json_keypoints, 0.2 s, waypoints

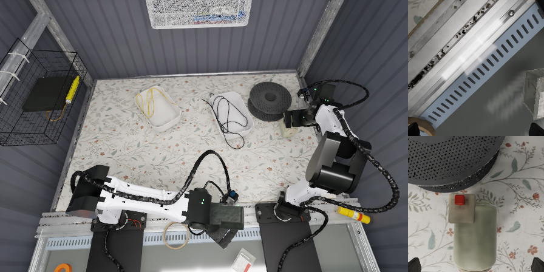R 345 -414 113, 46 1 -89, 2 -100 0, 93. L -54 -51 109, -4 -22 -98, -68 -71 18, 93. Camera -158 -11 871, 51 -1 -86, -5 -100 -1
{"right": {"points": [289.6, -414.8, 219.9, 343.9, -357.2, 113.5, 346.2, -470.2, 113.5]}, "left": {"points": [-49.2, -24.8, 225.8, -92.2, -90.7, 119.0, -15.0, -10.7, 98.4]}}

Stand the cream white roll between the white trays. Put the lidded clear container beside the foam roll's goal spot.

{"right": {"points": [289.9, -415.0, 220.3, 344.2, -357.4, 113.8, 346.5, -470.3, 113.8]}, "left": {"points": [-76.9, -48.2, 224.1, -118.7, -103.8, 111.2, -42.8, -21.0, 98.9]}}
